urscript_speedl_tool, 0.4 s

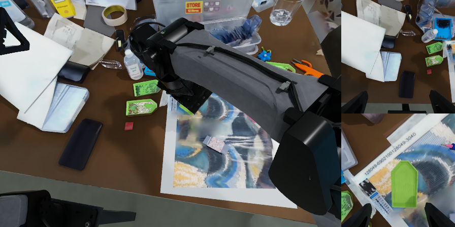R 10 482 291, 19 94 27, 74 4 -67, 78. L -322 246 271, 7 90 44, 99 0 -15, 92. Camera 540, -7 90 44, 100 8 0

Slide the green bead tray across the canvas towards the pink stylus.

speedl(in_tool([0.021, -0.009, -0.003, 0.10, 0.01, 0.03]), a=5) # right
rq_move(39) # right
speedl(in_tool([0.000, 0.000, 0.000, 0.00, 0.00, 0.00]), a=5) # left
rq_move(0) # left
